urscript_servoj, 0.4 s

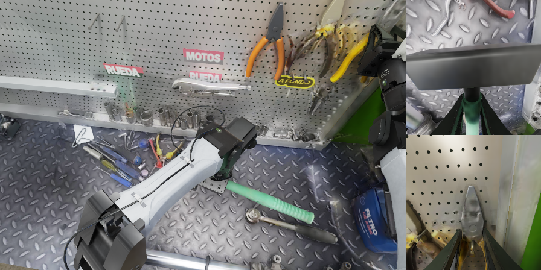R joints -13 113 106 16 -15 5, 601 -320 441, 99 5 15, 5 -100 -4, 37. L joints -35 130 117 -72 -4 -109, 389 -24 94, 12 1 -99, 96 -27 11, 27. Camera 131 -21 724, 54 7 -84, 13 -99 0
servoj([-0.2194, 1.9698, 1.8545, 0.2745, -0.2621, 0.0843]) # right
rq_move(152) # right
servoj([-0.6070, 2.2675, 2.0436, -1.2543, -0.0777, -1.9045]) # left
rq_move(180) # left

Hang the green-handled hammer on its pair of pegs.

servoj([-0.2166, 1.9561, 1.7888, 0.3831, -0.2439, 0.1170]) # right
rq_move(255) # right
servoj([-0.5908, 2.1597, 2.0765, -1.2687, -0.2185, -1.8049]) # left
rq_move(255) # left
